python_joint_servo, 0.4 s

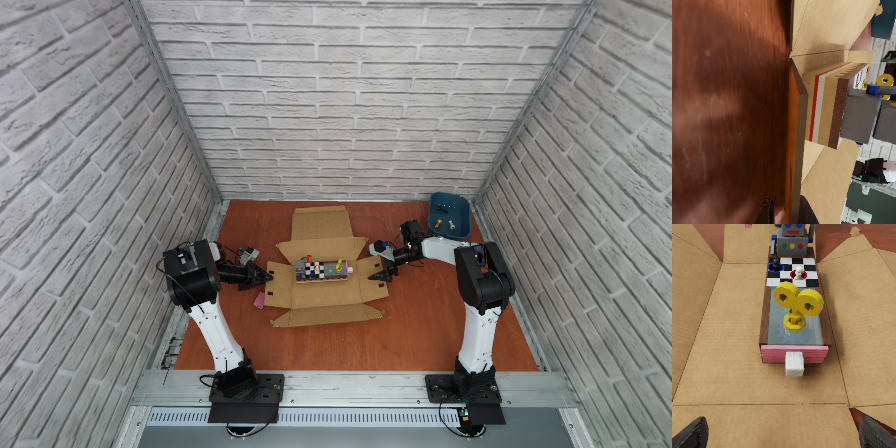R joints 14 118 72 -25 -59 -70, 363 -63 72, -5 88 -48, 100 7 2, 89. L joints 24 122 71 -61 56 27, 326 292 42, 13 -84 -52, 8 -52 85, 10. Camera -124 64 901, 63 -1 -78, 0 -100 1
right.servo_j([0.245, 2.055, 1.255, -0.434, -1.033, -1.218])
right.gripper.move(0.089)
left.servo_j([0.416, 2.131, 1.233, -1.063, 0.971, 0.478])
left.gripper.move(0.010)

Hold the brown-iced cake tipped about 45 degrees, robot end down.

right.servo_j([0.245, 2.055, 1.255, -0.434, -1.038, -1.218])
left.servo_j([0.419, 2.093, 1.226, -1.034, 0.968, 0.468])
left.gripper.move(0.000)
